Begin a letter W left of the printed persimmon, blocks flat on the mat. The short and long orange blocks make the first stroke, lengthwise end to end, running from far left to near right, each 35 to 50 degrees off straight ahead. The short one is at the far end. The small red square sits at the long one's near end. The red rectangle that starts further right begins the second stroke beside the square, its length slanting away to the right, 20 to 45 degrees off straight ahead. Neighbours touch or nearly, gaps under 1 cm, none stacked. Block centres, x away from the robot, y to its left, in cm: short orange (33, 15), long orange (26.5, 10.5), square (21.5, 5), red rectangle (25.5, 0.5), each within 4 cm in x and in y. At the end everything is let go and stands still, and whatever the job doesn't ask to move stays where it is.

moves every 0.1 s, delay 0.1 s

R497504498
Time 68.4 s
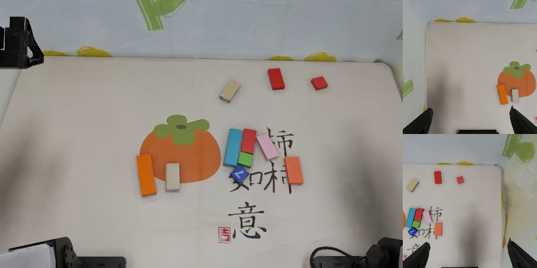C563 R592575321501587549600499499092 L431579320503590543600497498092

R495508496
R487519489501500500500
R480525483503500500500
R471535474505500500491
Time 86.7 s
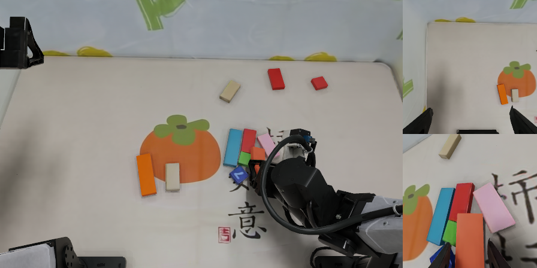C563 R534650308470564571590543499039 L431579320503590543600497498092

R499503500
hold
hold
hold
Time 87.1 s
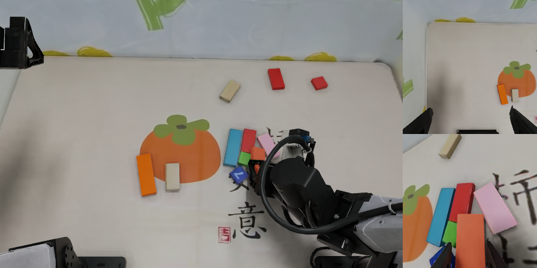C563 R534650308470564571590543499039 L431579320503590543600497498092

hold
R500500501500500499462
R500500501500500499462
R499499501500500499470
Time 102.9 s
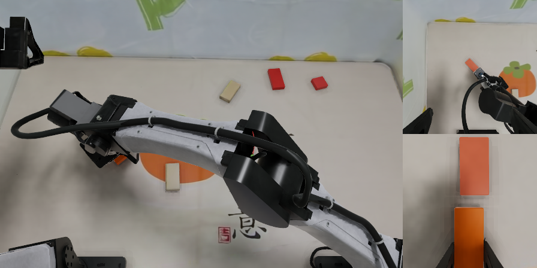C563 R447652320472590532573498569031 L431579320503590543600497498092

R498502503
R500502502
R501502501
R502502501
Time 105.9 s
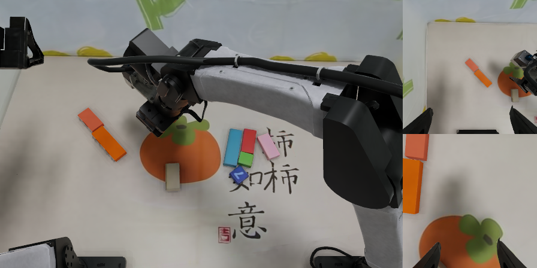C563 R485639332471594520558501581066 L431579320503590543600497498092

R567481515501471501500
R568481513502470501500
R567482513502470501500
R567483513503470501500
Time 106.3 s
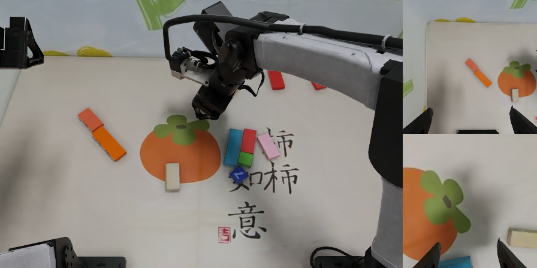C563 R510638340471595509539503592066 L431579320503590543600497498092

R567484515504469502500
R567483516505469502500
R566482520506469502500
R564482525508469502500
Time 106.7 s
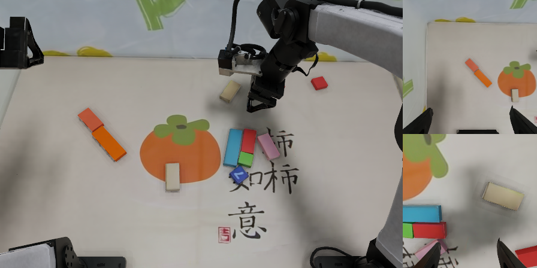C563 R537636345472596499516506598066 L431579320503590543600497498092

R564490526507469501500
R566500524505469500500
R567504524505470499500
R563508525506473499500
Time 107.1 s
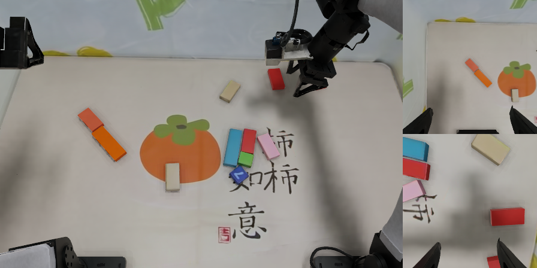C563 R561634353473596494492504600066 L431579320503590543600497498092

R559511526506476499500
R544518522504482498500
R532523519503487498500
R517520511502491499500
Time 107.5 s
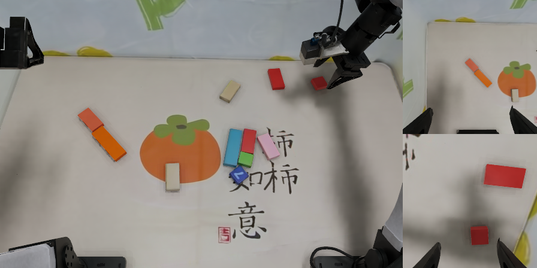C563 R579640361475597494476500597066 L431579320503590543600497498092

R506514507501494499500
R501506505502496500500
R501501505502498499500
R500499504
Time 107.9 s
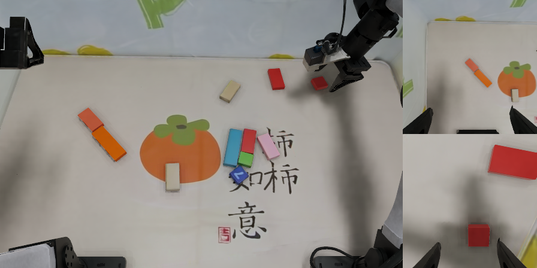C563 R581644362475597492472500596066 L431579320503590543600497498092

R500499504
R500500502
hold
hold
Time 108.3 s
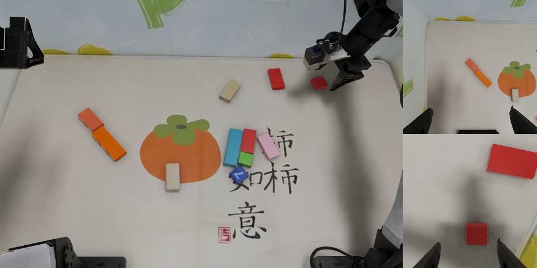C563 R581644363476597493471500596066 L431579320503590543600497498092

hold
hold
hold
hold
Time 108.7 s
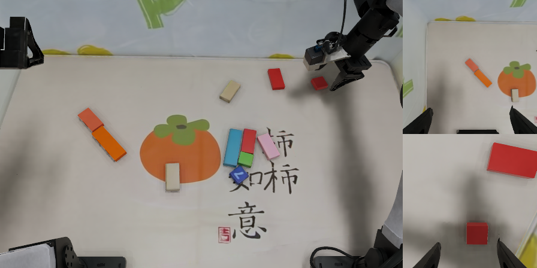C563 R581644363476597493471500596066 L431579320503590543600497498092

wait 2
R500503501
R500507503
R500514505
R500520507
R500519508
R499516507
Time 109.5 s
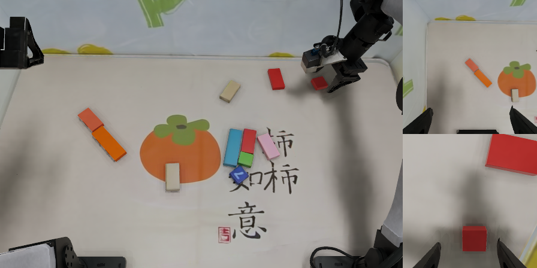C563 R581650365476597492471501596066 L431579320503590543600497498092

R499510506
R499505505
R499502504
R499500503
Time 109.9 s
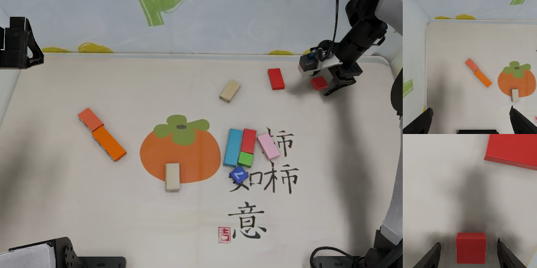C563 R581653366476597492471501596066 L431579320503590543600497498092

R499500502
R499499502
R499499502
R499500502
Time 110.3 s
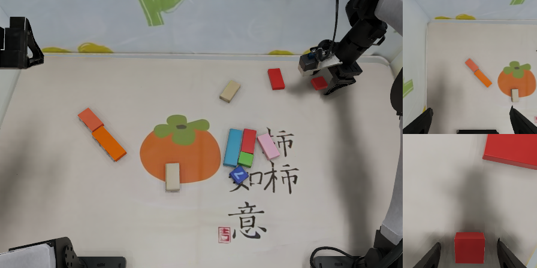C563 R581653366476597493471500596066 L431579320503590543600497498092

hold
hold
hold
hold
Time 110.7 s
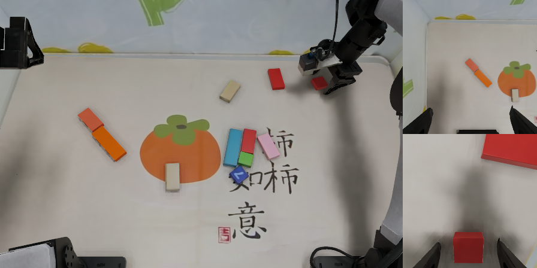C563 R581653366476597493471500596066 L431579320503590543600497498092

hold
R499499500501499500460
R499499500501499500460
R499500499500499501460
R499500498499499501469
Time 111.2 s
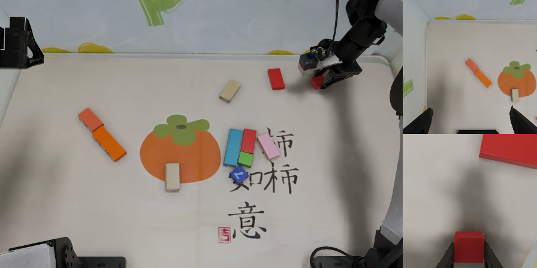C563 R581653367476597494471499596032 L431579320503590543600497498092

R499500498500499501470
R499500499500500500470
R499495500501500500490
R499490500
R499479503504500500490
R500467505506500500490
R494455498506501500490
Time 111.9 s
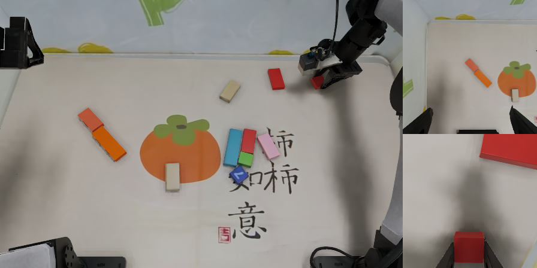C563 R581653366476597493471500596032 L431579320503590543600497498092

R489443493507501500490
R471441482507505500490
R455448470504509500490
R440464463502515501490
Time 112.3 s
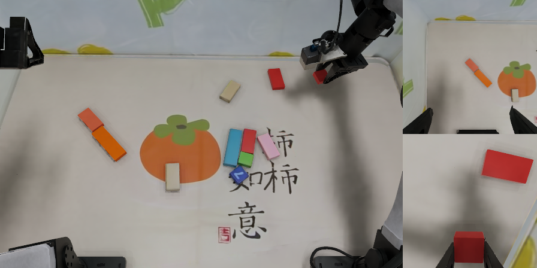C563 R575640361477597497472496596032 L431579320503590543600497498092

R434477461500521501490
R433484459499525501490
R434486459498528502490
R436486460498529501490
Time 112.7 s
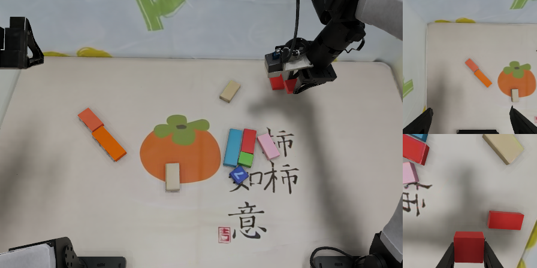C563 R550637348476597501485496599032 L431579320503590543600497498092

R438486461498531501490
R439487461499531501490
R439488461499532501490
R440488462499532501490
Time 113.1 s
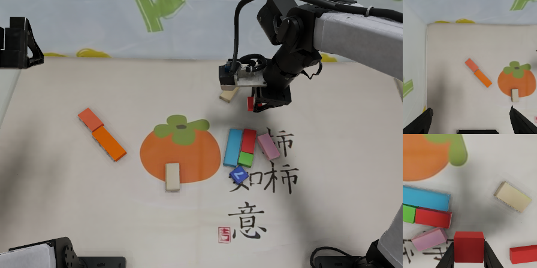C563 R524637333477597504509498600031 L431579320503590543600497498092

R440488463499532501490
R441489464500532502490
R441489466501532502490
R440489468501533502490
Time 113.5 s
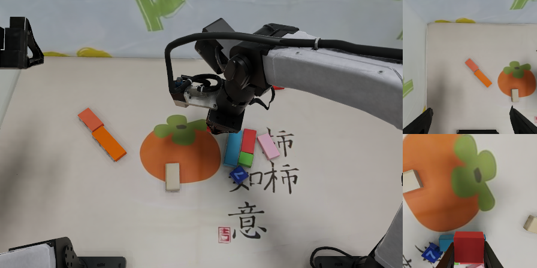C563 R502636318479597508531499595031 L431579320503590543600497498092

R437489471501533503490
R436495473501533502490
R438501472500532501490
R440509478500529501490
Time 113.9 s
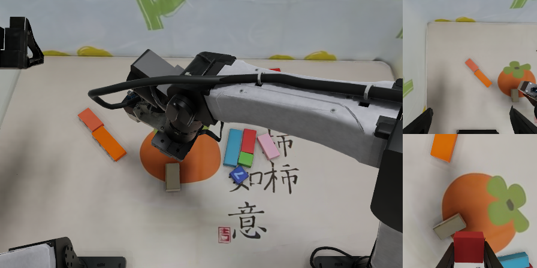C563 R481635307480597512550500587031 L431579320503590543600497498092

R442516484501527502490
R456526497502521502490
R469534506502516501490
R481531514502512501490
